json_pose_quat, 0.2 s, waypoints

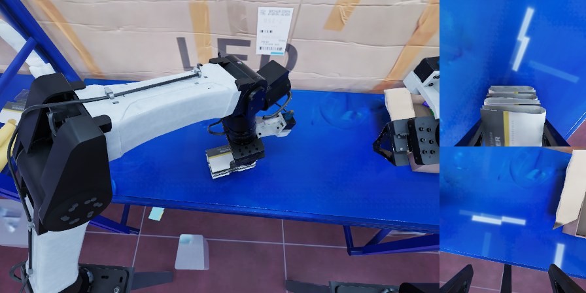R 259 -290 201, 38 6 -92, 16 -99 1, 85. L 307 -24 56, 4 -10 -99, -94 -33 -1, 61. Camera 49 2 559, 47 6 -88, 6 -100 -3
{"right": {"position": [0.259, -0.290, 0.201], "rotation": [0.013, -0.977, -0.079, -0.197], "gripper": 0.085}, "left": {"position": [0.307, -0.024, 0.056], "rotation": [0.027, 0.815, -0.577, 0.045], "gripper": 0.061}}

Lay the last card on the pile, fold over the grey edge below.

{"right": {"position": [0.264, -0.288, 0.206], "rotation": [0.019, -0.974, -0.082, -0.211], "gripper": 0.086}, "left": {"position": [0.308, -0.025, 0.058], "rotation": [0.029, 0.814, -0.578, 0.050], "gripper": 0.045}}
